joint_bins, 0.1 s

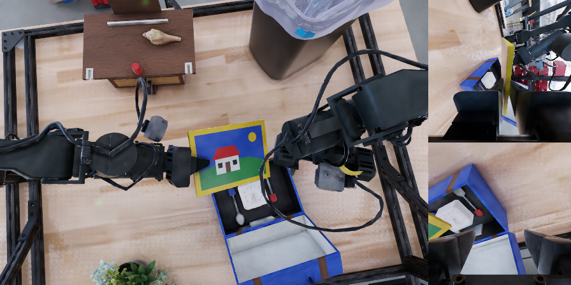R joints 11 80 55 -53 -23 -57, -116 -205 127, -41 12 -90, -34 -94 3, 67. L joints -9 90 48 14 -3 -79, -64 10 175, -9 -88 -46, -26 -43 86, 6. Camera -121 -3 697, 17 -3 -98, -15 -99 0

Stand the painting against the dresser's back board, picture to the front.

125 134 132 121 122 106 248 145 117 121 127 144 152 0
